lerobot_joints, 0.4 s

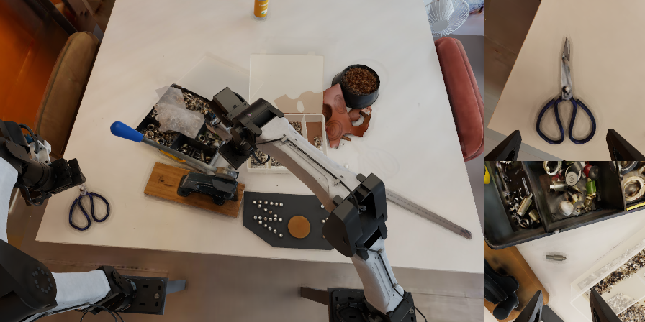R joints 44 135 126 -69 -1 -5, 360 48 84, 12 16 -98, 76 -65 -1, 47. L joints 34 89 64 -58 0 4, 244 476 92, 11 8 -99, 49 -87 -1, 85. Camera 58 25 779, 38 1 -93, 5 -100 1
{"right_j1.pos": 44.4, "right_j2.pos": 135.1, "right_j3.pos": 125.8, "right_j4.pos": -69.3, "right_j5.pos": -1.4, "right_j6.pos": -5.3, "right_grip.pos": 50, "left_j1.pos": 34.2, "left_j2.pos": 88.7, "left_j3.pos": 64.3, "left_j4.pos": -57.9, "left_j5.pos": -0.1, "left_j6.pos": 4.4, "left_grip.pos": 90}

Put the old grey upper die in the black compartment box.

{"right_j1.pos": 45.5, "right_j2.pos": 137.5, "right_j3.pos": 126.6, "right_j4.pos": -70.2, "right_j5.pos": -0.4, "right_j6.pos": -3.0, "right_grip.pos": 50, "left_j1.pos": 34.2, "left_j2.pos": 88.7, "left_j3.pos": 64.3, "left_j4.pos": -57.9, "left_j5.pos": -0.1, "left_j6.pos": 4.4, "left_grip.pos": 90}
